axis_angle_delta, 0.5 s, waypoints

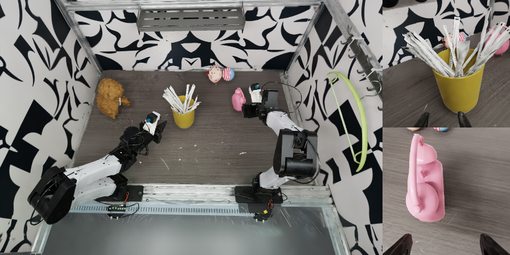R 399 -300 102, 68 16 -71, 23 -97 1, 72. L 278 119 163, 84 -51 -19, -54 -83 -14, 30. Camera -192 -35 917, 50 3 -86, 1 -100 -2

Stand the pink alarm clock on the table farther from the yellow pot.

right position: 1.2 0.7 0.2; rotation: 0.08 0.38 0.92 2.5
left position: 0.4 -2.3 2.2; rotation: 0.06 -0.73 -0.68 6.0; gripper: 2.9
